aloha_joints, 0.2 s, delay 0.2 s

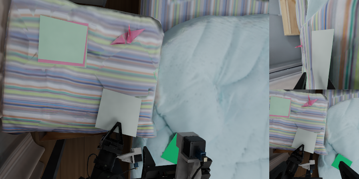R joints -13 78 97 -84 -6 -11, 278 -182 523, 45 1 -89, 0 -100 -1, 95. L joints -58 103 17 59 -32 72, 263 -111 263, 85 -36 -38, -37 10 -92, 29. Camera 456 -5 929, -10 -24 -97, 3 -97 24
[-1.011, 1.803, 0.300, 1.034, -0.553, 1.257, 0.31, -0.219, 1.357, 1.698, -1.460, -0.109, -0.196, 1.00]

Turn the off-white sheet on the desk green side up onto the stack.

[-1.008, 1.759, 0.306, 0.989, -0.550, 1.259, 0.00, -0.219, 1.357, 1.698, -1.460, -0.109, -0.196, 0.56]
